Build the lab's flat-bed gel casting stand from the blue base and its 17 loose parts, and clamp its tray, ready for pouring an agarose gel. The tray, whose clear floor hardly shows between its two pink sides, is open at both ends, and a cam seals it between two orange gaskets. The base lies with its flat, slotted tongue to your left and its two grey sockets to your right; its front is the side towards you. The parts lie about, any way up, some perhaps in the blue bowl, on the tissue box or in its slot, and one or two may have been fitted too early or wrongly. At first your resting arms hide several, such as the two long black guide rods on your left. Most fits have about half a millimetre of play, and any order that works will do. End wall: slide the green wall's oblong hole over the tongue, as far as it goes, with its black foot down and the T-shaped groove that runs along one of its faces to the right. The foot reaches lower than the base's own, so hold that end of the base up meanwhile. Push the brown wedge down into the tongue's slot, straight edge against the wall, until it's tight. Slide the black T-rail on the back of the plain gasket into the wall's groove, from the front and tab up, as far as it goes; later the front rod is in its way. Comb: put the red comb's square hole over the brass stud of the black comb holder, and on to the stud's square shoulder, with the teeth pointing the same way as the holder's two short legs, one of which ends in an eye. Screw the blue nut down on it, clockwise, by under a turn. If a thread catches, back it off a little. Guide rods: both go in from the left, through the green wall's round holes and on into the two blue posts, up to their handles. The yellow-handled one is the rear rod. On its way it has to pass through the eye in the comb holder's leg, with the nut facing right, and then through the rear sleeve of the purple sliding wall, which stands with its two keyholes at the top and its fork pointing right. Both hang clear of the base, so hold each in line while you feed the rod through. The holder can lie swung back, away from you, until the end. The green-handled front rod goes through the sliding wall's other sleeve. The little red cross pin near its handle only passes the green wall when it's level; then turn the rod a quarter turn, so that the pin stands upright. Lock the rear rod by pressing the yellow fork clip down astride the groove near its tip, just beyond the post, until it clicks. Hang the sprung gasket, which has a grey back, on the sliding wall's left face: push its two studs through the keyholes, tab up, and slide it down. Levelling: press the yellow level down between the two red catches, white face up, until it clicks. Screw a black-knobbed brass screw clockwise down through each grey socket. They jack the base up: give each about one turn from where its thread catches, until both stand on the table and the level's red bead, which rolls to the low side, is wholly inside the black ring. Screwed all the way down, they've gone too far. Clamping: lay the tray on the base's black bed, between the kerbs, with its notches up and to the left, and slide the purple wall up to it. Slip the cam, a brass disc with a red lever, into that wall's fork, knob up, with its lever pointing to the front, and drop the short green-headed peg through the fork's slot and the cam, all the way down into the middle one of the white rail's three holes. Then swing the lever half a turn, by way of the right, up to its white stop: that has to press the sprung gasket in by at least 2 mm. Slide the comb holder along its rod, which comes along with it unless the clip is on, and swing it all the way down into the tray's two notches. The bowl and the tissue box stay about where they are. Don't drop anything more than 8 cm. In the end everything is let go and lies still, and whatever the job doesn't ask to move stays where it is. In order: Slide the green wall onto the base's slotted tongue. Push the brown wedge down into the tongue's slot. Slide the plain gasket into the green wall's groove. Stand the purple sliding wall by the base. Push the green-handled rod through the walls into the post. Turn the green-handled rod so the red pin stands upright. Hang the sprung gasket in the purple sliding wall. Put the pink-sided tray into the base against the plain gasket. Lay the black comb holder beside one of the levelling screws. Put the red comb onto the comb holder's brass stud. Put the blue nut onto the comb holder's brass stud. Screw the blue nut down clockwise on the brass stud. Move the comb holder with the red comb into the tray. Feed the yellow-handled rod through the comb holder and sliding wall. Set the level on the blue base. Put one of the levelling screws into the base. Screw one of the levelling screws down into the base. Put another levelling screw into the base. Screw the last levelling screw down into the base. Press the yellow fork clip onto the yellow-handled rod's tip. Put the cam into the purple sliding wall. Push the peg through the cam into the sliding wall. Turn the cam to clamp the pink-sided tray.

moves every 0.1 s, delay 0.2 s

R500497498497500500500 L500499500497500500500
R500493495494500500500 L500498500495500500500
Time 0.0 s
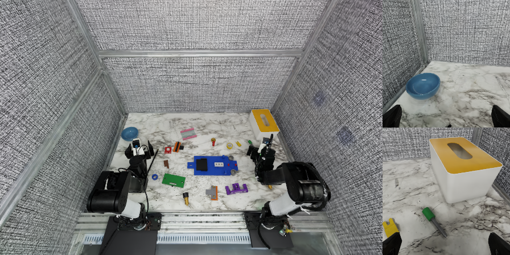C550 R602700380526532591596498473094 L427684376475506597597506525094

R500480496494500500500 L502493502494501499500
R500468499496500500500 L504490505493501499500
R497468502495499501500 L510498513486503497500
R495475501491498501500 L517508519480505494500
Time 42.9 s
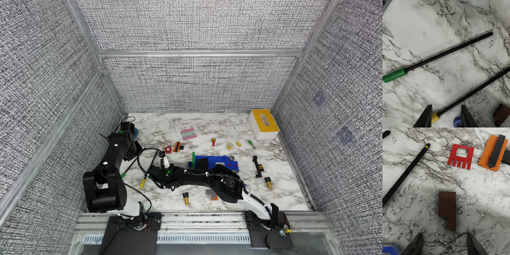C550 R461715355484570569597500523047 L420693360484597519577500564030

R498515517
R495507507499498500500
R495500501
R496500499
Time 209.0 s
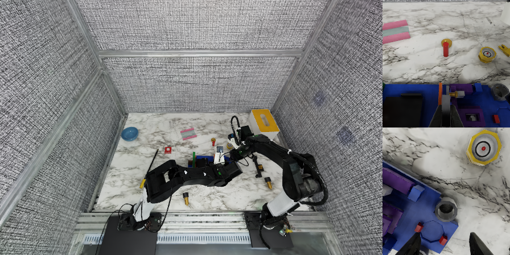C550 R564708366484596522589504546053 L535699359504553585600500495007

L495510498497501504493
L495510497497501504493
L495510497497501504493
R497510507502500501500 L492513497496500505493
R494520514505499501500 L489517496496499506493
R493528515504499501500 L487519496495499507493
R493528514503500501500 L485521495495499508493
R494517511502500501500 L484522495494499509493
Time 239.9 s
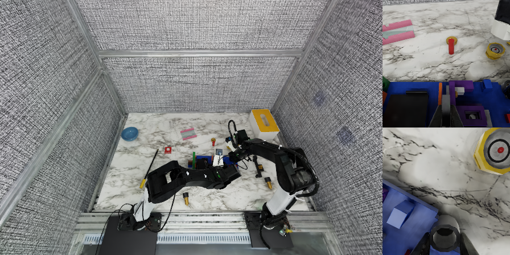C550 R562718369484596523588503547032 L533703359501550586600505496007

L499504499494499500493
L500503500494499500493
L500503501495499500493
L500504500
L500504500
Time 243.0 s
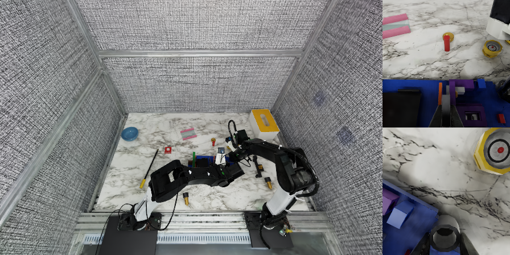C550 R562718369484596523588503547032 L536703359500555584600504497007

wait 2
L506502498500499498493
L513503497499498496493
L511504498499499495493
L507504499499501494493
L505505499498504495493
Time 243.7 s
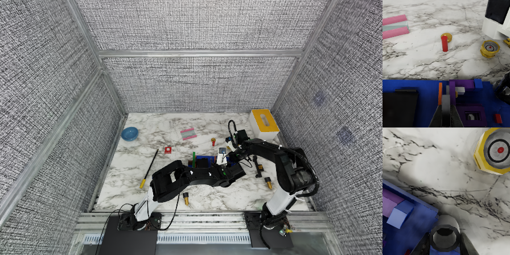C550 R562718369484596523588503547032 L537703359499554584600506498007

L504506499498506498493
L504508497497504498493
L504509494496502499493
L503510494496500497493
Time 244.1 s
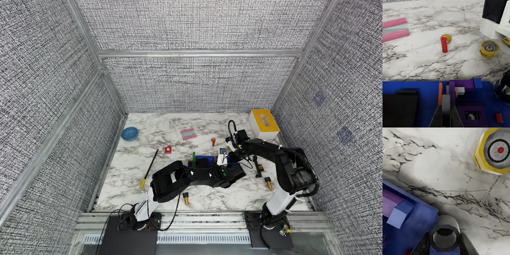C550 R562718369484596523588503547032 L538703359500552585600507496007

L502511496495498495493
L501512497495499496493
L501513498495501498493
L500514497495501499493
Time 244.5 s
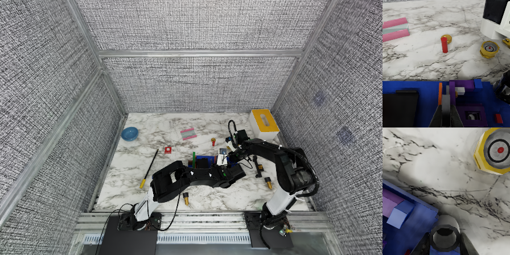C550 R562718369484596523588503547032 L537703359499553585600506497007

L499515497495501499493
L500515496495501499493
L500515496495501499493
L500515496495501499493
L499515497495501499493
L500515497495501499493
L500514496496501499493
L500514496496501499493
L500514496496501499493
L500514496496501499493
L500514496496501499493
L500514496496501499493
L499514496496501499493
L500514496496501499493
L500514496496501499493
L500514496496501499493
L502504498495500496493
L505495500495500494493
L506496499495500493493
L508497497496500493493
L509496497497500494493
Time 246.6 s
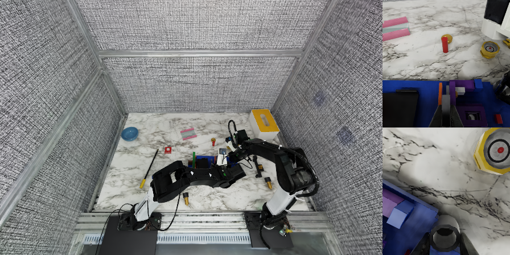C550 R562718369484596523588503547032 L537703359499553585600505498007

L511496496497500494493
L510496498497500494493
L509496499498499494493
L508496500498502493493
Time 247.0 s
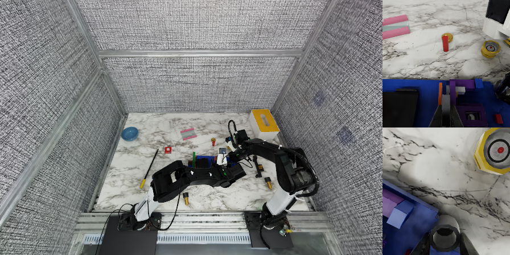C550 R562718369484596523588503547032 L537703359498554584600505498007

L507495501498504493493
L507495501498504493493
L509495499498504493493
L510495498498503493493
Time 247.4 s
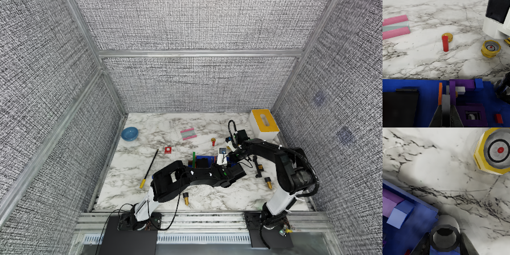C550 R562718369484596523588503547032 L537703359499554584600505498007

L510495497497501493493
L510495497497501493493
L510495497497501493493
L509495498498501494493
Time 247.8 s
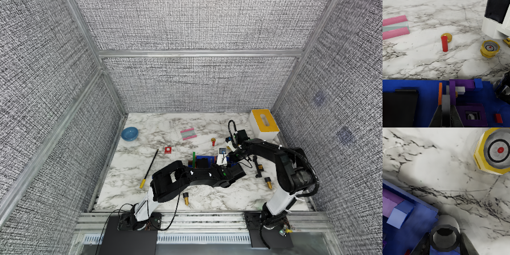C550 R562718369484596523588503547032 L537703359499554584600505498007

L509495499498501494493
L509495499498501494493
L509495499498501494493
L509495499498501494493
L508495499498501494493
L508495499498501494493
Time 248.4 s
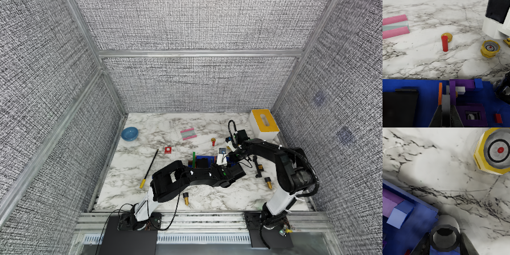C550 R562718369484596523588503547032 L537703359499554584600505498007

L508495499499501494493
L508495499499501494493
L508495499499501494493
L508495499499501494493
L508495499499501494493
L508495499499501494493
L507499498498501497493
L506503496497502500493
L505504497497501500493
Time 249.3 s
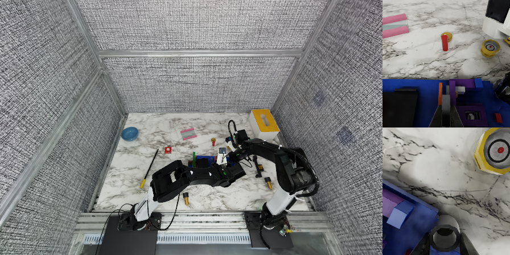C550 R562718369484596523588503547032 L537703359499555583600505498007

L504504497
L503506498
L503507499498502499493
L502508499
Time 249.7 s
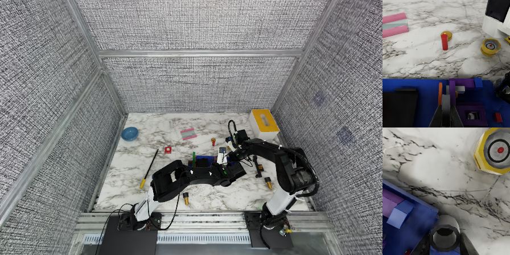C550 R562718369484596523588503547032 L537703359499556583600505497007

L501508499
L501509498498501500493
L501510496
L502511496
L503511496499500499493
L503511497499501499493
L503512498499502499493
L502512498
L501513498
L501513498
L502513497498501500493
L502513497
L502513497
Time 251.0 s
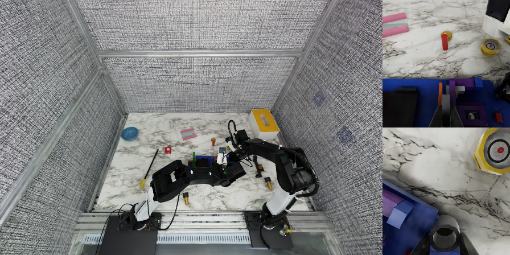C550 R562718369484596523588503547032 L537704359499556583600505497007

L502513497
L502513497
L502513497
L502513497
L502513497
L502513497
L502513497
L502513497
L502513497
L502513497
L502513497
L502513497
L502513497
L502506496499501500493
L502498496500500499493
L503501495
L503504494499501500493
L504505495
L504506495498503500493
L502507495498503501493
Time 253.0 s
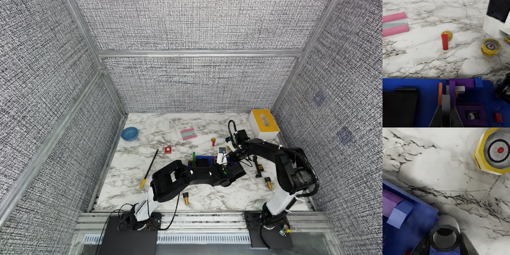C550 R562718369484596523588503547032 L537704359499556583600505498007

L501508496498503501493
L500509496498502502493
L498510496498501502493
L499510495
L500511495
L500511496
L500511497498502501493
L500512496
L499512496498502501493
L499513496
L499513495
L499513495
L499513495
L499513495
L499513496
L499513495
L499513495
L499513496
L499513495
L499513495
L499513495
L499513495
L499513496
L499513495
L499513495
L499513496
L504503495500501499493
L508494494501501496493
L508495494501502496493
L508496493500503497493
L508497493500503497493
L508496493500503497493
L507498493500502497493
L507499492500501497493
L506500492
L506501492499502498493
L506502493
L506503493
L506503493
L506503492
L506503493
L506503493
L506503493
L506503493
L506503493
L506503492
L506503492
L506503492
L506503493
L506503493
L506503493
L506503492
L506503492
L507500495500503497493
L509496498500503495493
L508497497500504496493
L508498497500505496493
L507500496500505496493
L507501496499505496493
L506502496499505497493
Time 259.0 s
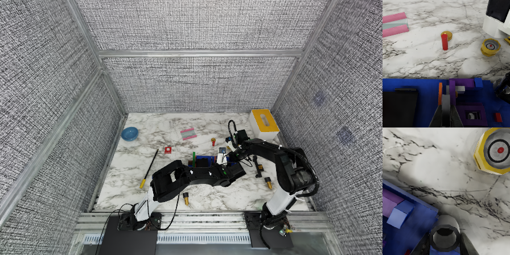C550 R562718369484596523588503547032 L537704359500556583600504497007

L506503495498505498493
L505504495498505498493
L504504495498505498493
L504505495498505498493
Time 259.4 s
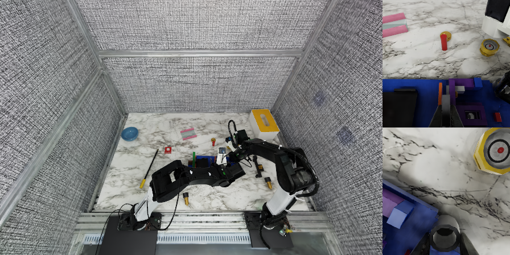C550 R562718369484596523588503547032 L537704359501555583600504497007

L503505495497505499493
L503505495497505499493
L503506495497505499493
L504506495497505500493
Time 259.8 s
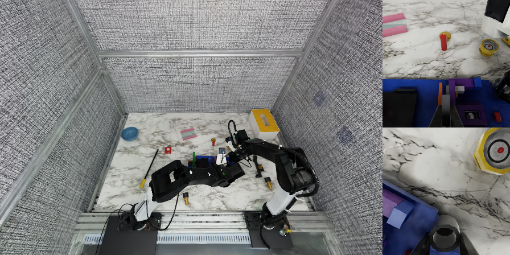C550 R562718369484596523588503547032 L537704359501555583600503496007

L504506495497505500493
L504506495497505500493
L504506495497505500493
L504506495497505500493
L504505495497505500493
L504505495497505500493
L504506495497505500493
L504506495497505500493
L503506495497505500493
L504506495497505500493
L504506495497505500493
L504506495497505500493
L503508494496505501493
L502510493495505502493
L502510493495505502493
L502511492495504502493
L502511492495504502493
L502511492495503502493
L503511492495503502493
L503510491495503502493
L503510492496503502493
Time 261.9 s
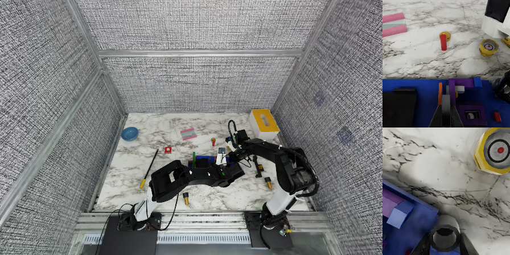C550 R562718369484596523588503547032 L537704359502556583600503496007

L503508492497502502493
L503505493498502502493
L503505493498502502493
L503505493
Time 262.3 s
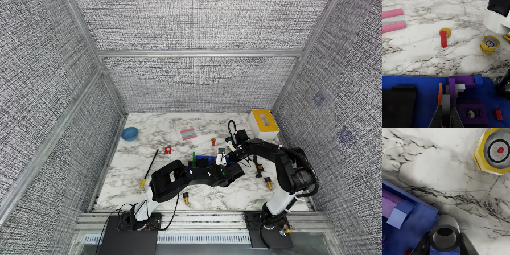C550 R562718369484596523588503547032 L537705358501557582600503496007

L503505493498501502493
L503505493
L503505493
L503505494
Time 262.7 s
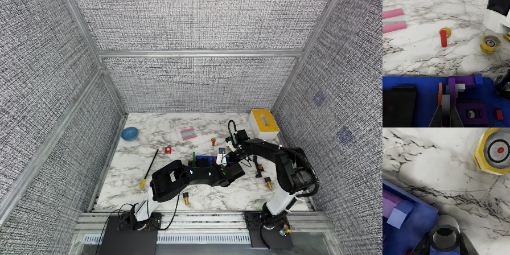C550 R562718369484596523588503547032 L537705358500558582600504496007

L503505494
L503505493
L503505494
L503505494
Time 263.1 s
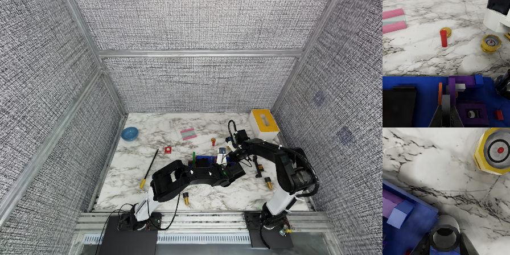C550 R562718369484596523588503547032 L537705358500558582600505497007

L503505494
L503505493
L503505494
L503505494
L503505494
L503505494
L503505494
L503505494
L503505494
L503505494
L501506497500502500493
L499506500501502501493
L498507499
L498509498
L498509498500501501493
L498508498
L498508498
L498508498
